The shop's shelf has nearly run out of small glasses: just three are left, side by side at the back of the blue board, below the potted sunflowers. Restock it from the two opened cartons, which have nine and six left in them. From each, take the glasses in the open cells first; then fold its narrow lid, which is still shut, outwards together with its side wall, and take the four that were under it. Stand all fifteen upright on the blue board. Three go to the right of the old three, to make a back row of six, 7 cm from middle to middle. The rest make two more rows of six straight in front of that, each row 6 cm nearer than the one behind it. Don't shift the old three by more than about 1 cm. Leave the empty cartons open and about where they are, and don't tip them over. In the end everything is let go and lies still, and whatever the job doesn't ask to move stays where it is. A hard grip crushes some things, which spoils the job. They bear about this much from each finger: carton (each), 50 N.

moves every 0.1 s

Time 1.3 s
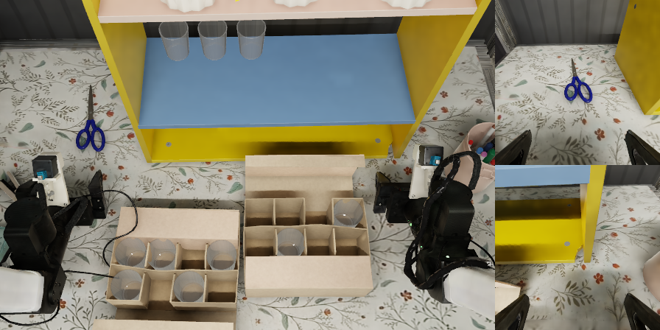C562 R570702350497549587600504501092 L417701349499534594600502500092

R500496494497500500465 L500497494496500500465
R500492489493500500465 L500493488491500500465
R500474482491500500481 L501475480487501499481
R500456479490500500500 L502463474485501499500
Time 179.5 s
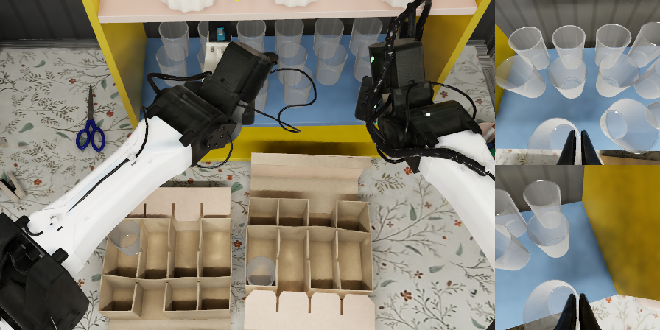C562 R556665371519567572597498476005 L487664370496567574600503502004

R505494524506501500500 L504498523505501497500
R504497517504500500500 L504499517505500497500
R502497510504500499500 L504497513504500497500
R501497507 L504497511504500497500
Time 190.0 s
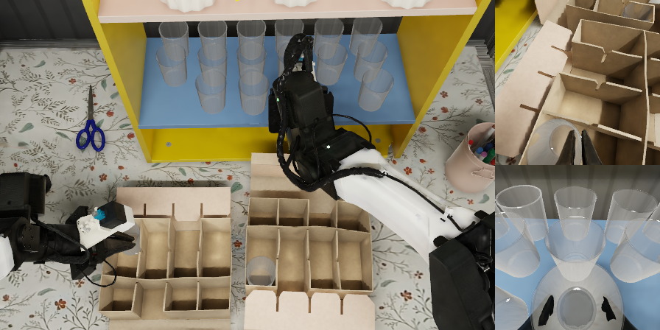C562 R518675379497549587600500504045 L448701316573565520528499404005

R501500499500501500494 L500495497499500500495
R500500499500501500494 L500491497499500500504
R501500499500501500504 L500479497
L500468497499500500500
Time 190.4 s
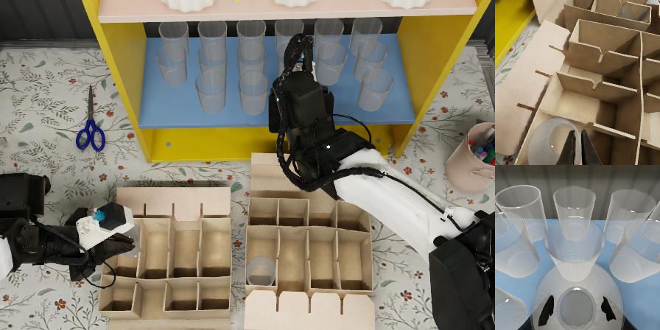C562 R519675379497549587600499503045 L448699314573566519528497404005

R501499499 L500456500
R501498498 L500449503
R500497497 L500442502
R500496496 L501437498499500499500
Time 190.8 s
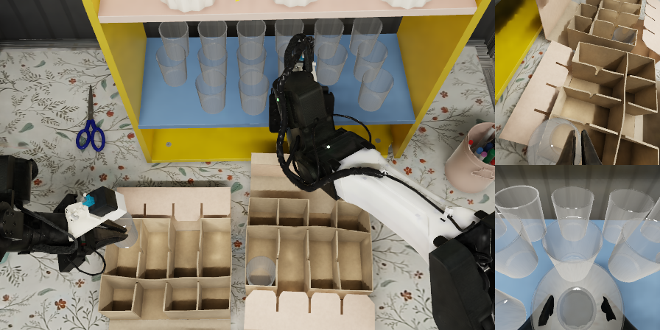C562 R519675379498549587600499502045 L448685315572566520528498404005

R499495494 L504432512496485499500
R499495493 L507430526494470498500
R498496492 L511435541497457497500
R497497492 L509439556502448496500
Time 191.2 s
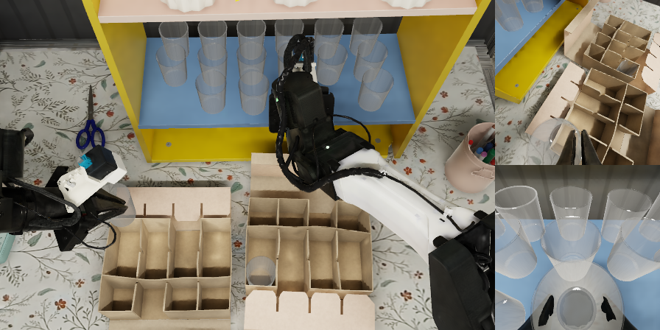C562 R519675379499549587600499501045 L452668321566568532549494413005

R498499492 L508449562506445497500
R498500493 L505453564509443497500
R499500493 L504457562511444498500
R499500493 L503460562513445498500
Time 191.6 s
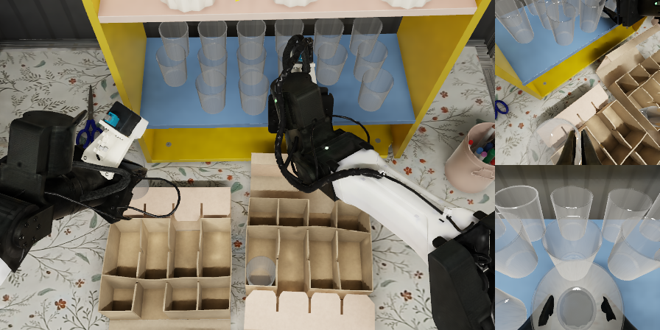C562 R519675379499549587600499501045 L459662332543571556582496443004

R499500493 L503466561513445498500
R499500493 L503470558514446498500
R499500493 L504474560514448498500
R499500493 L505477562514451498500
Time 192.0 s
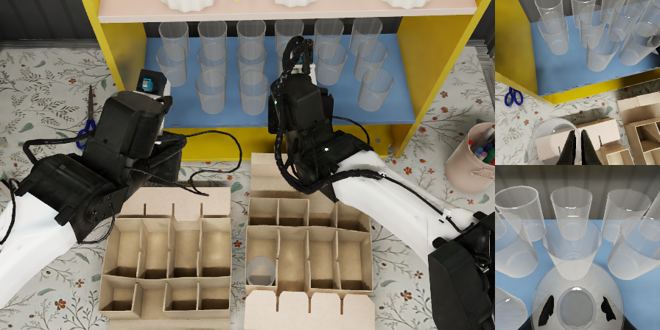C562 R519675379499548588600499501045 L466662345516571569597501477004

R499500494 L507482565513467497500
R499500496 L509487564510483497500
R499500498 L502490556509493498500
L500487553509497498500
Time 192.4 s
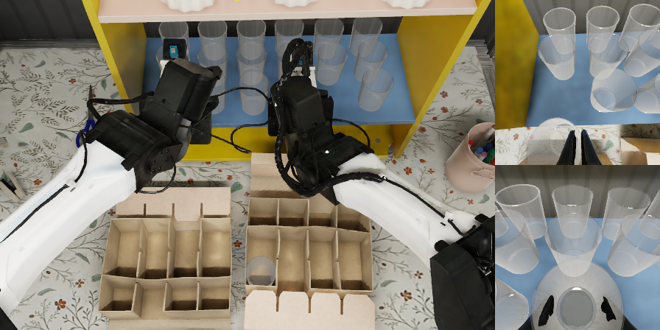C562 R519675378499548588600499501045 L471665363500569573600501499004

L496486546509498498500
L497489540507499499500
L499493529506499499500
L498496521505499500500
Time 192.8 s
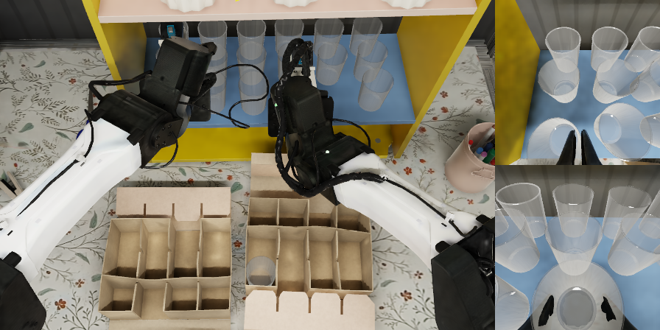C562 R519675377499549587600499502045 L471665372499566575600500501004

L498496514505499500500
L498496512504500501500
L497496511504499501500
L497497511504499501500
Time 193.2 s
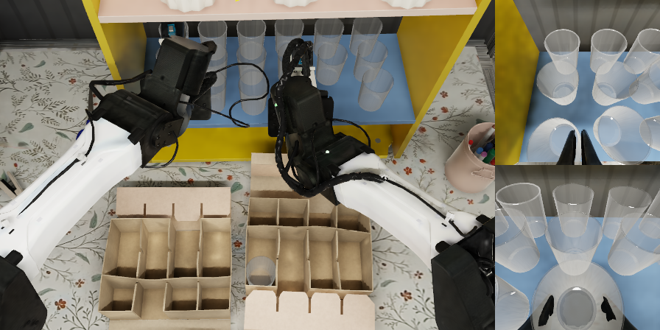C562 R519675377499549587600499502045 L471665373500566575600500501004

L497497511504499500500
L497497511504499501500
L497497509503499501500
L498497506
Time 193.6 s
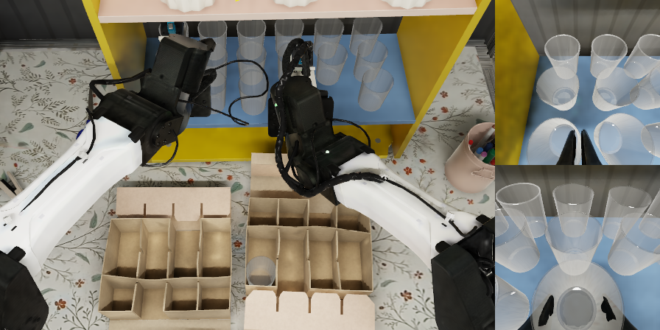C562 R519675377499549587600499502045 L471665375500564577600499501004

L498497503
L498497502
L498498501
L498498500
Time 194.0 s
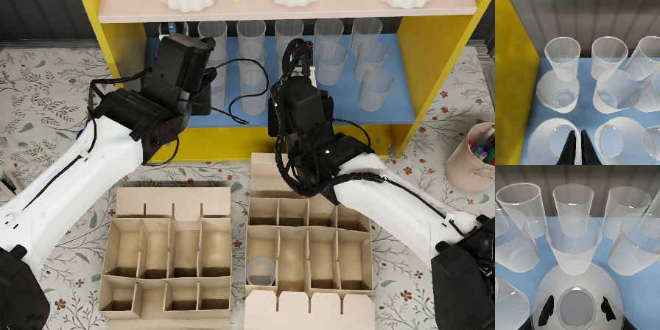C562 R519675377499549587600499502045 L471665376499564577600500501004

L498498500
L499498499
L499498499
L499498499
L500498499
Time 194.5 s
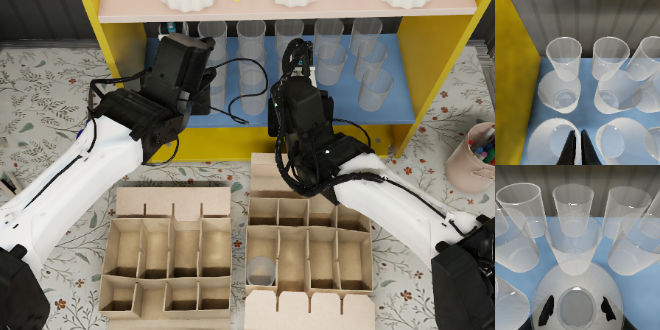C562 R519675377499549587600499502045 L470665376499564577600500502004

L500498499
L500498499
L500498500
L501498500
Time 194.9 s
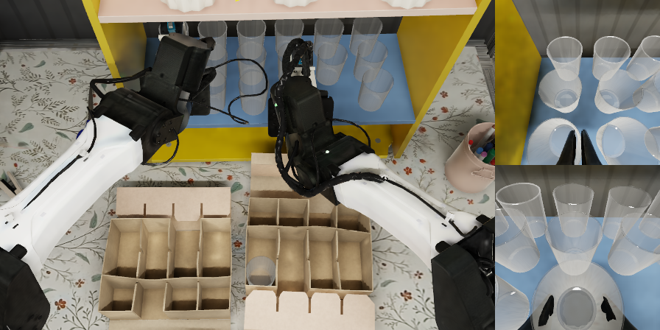C562 R519675377499549587600499502045 L470665376498564577600501502004

L501498500
L501498500
L501498500
L501498500
R500500500500500500514 L501498500501500499514
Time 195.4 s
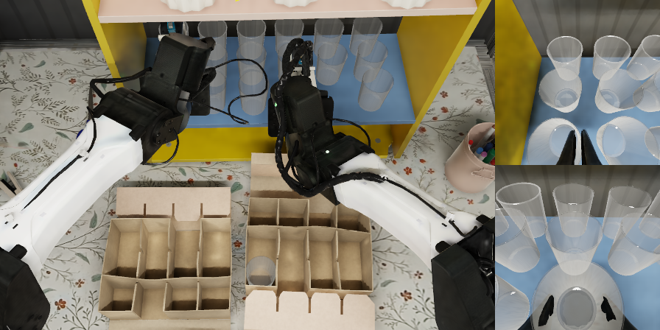C562 R518675377499549587600499502047 L470665376498564577600501502006

R500500500500500500512 L501498500501500499510
R500500500500500500508 L501498500501500499506
R500498501 L501498500
R500497502
R500497502
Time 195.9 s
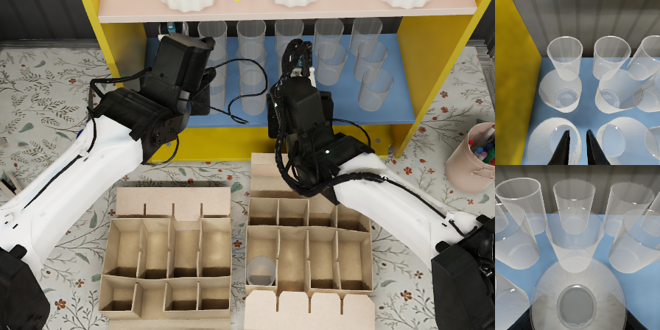C562 R518675377498550586600499503057 L470665376498564577600501502015

R500496491 L499494499499500500500
R500495481 L498491497
R502492460 L499487484500500500500
R506489445 L500489471500499499500
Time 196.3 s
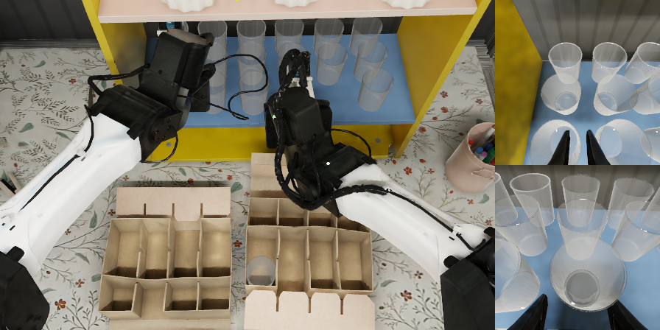C562 R517674369496550586600499505057 L470663375498563578600500502015

R506492434500492500500 L497490452499498500500
R504497429498482499500 L498488439
R498508429495468498500 L485492438499501500500
R487516431493456496500 L468499443500502500500
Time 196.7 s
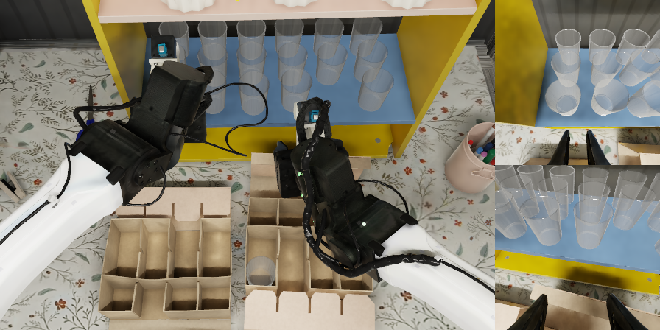C562 R518671347479550584597501524057 L469658358500562578600499501015

R484522433492452495500 L448509454499504501500
R486526433491452493500 L439513464500506500500
R492527433491454492500 L436515470500507500500
R495527432492455492500 L439518470500509501500
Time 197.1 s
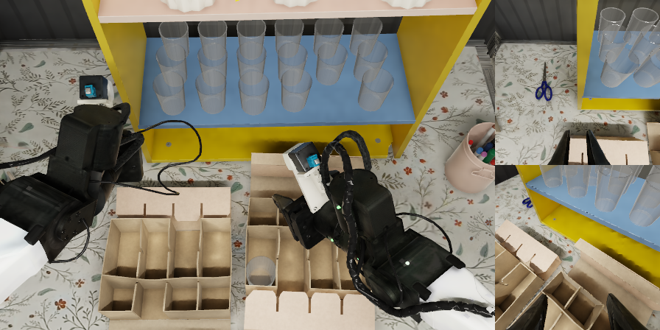C562 R514673330451555567581501559057 L448661346498563578600500503015

R497527430493456492500 L446518471500511501500
R498528429493456492500 L449518471499512500500
R498529430494456492500 L458516477499508500500
R499529432494456493500 L466513482499503500500
